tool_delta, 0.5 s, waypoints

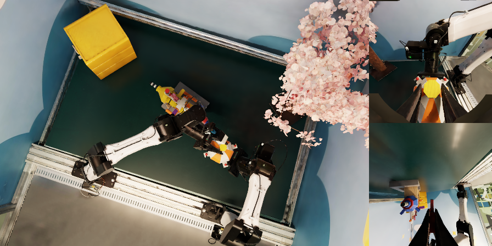R 156 1258 25, -70 66 29, -48 -13 -87, 10. L 139 1115 58, 81 31 -49, -47 -15 -87, 39. Camera 1404, 0 99 13, 100 0 0

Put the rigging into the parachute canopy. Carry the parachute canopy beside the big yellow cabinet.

R500500500500500500490 L508501499500501502499
